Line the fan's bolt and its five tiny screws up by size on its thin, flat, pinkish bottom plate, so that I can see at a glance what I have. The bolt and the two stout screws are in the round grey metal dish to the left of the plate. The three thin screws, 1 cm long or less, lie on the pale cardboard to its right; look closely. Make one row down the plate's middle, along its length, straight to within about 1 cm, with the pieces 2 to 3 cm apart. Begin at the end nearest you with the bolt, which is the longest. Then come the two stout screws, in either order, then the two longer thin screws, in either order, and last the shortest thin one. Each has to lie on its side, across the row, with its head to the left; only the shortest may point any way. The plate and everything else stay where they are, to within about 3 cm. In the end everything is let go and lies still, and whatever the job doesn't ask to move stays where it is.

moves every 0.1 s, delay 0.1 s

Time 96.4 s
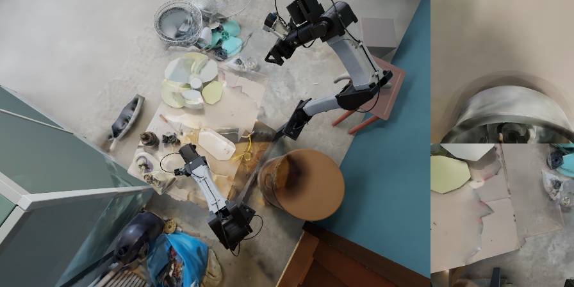C580 R555666370460589524555502584092 L482735260501600501485499599014

L505517490493500497494
L505517490492500497500
L505517489492500497500
L505517490493500497500
L501496495499500501497
L498475500506500505497
L498469500506500505497
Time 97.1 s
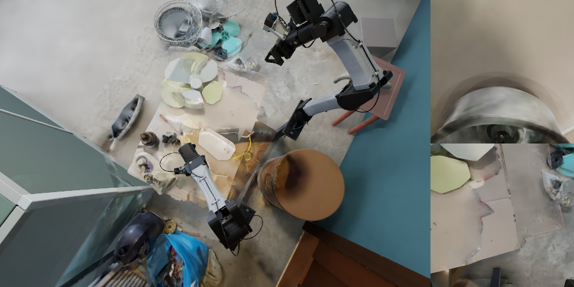C580 R555666370460589524555502584092 L482735261501600502485498599004

L498464501506500505497
L502458504504505504497
L505451509503510504497
L509452524505529507497
